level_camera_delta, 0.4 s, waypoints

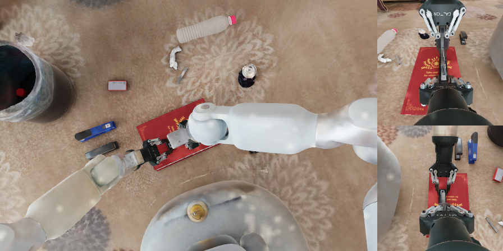R -16 995 27, -23 97 -10, -41 0 91, 9. L -53 1054 7, 65 71 27, 39 0 -92, 31. Camera 1120, 1 100 7, 100 -1 0

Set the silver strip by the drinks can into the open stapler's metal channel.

R504516498500501500491 L500500500500500500469
